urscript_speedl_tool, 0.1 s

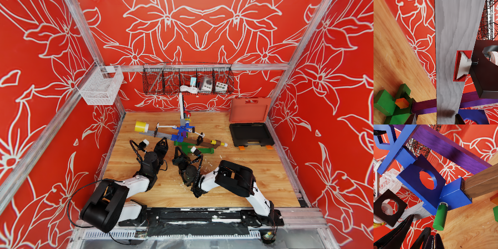R -60 726 444, -34 -13 93, 43 86 28, 0. L -138 714 487, 19 9 98, 36 -93 2, 39. Camera 881, -1 76 65, 100 1 0

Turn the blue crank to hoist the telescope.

speedl(in_tool([-0.004, 0.000, 0.005, 0.00, 0.00, 0.00]), a=5) # right
rq_move(255) # right
speedl(in_tool([-0.005, -0.002, 0.032, 0.00, 0.00, 0.00]), a=5) # left
rq_move(148) # left
